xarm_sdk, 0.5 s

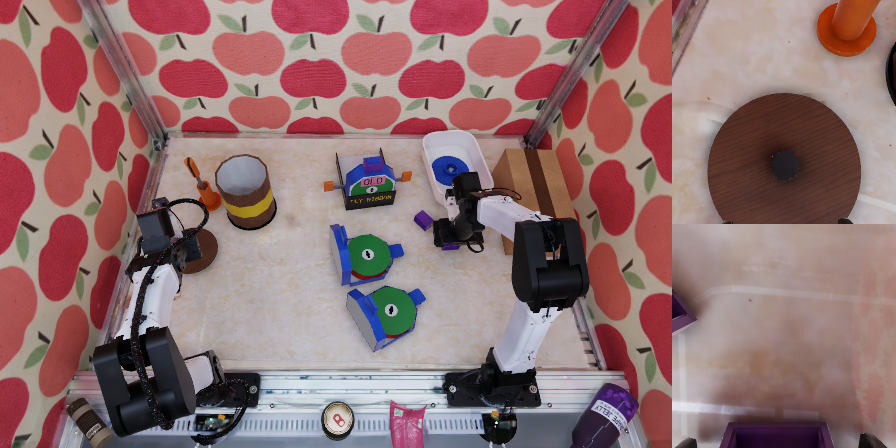R 372 -270 19, 17 1 -98, 7 -100 0, 75. L 311 406 115, 62 20 -76, 31 -95 1, 48. Camera -141 50 963, 51 -1 -86, 0 -100 1
right.set_servo_cartesian([372.3, -269.7, 19.0, -179.9, -10.0, 4.2])
right.set_gripper_position(673)
left.set_servo_cartesian([311.4, 405.6, 114.8, 179.6, -40.3, 18.3])
left.set_gripper_position(431)

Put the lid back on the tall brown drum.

right.set_servo_cartesian([372.3, -269.5, 19.0, -179.9, -10.0, 4.2])
right.set_gripper_position(676)
left.set_servo_cartesian([343.7, 414.6, 60.6, 179.5, -42.6, 17.9])
left.set_gripper_position(425)
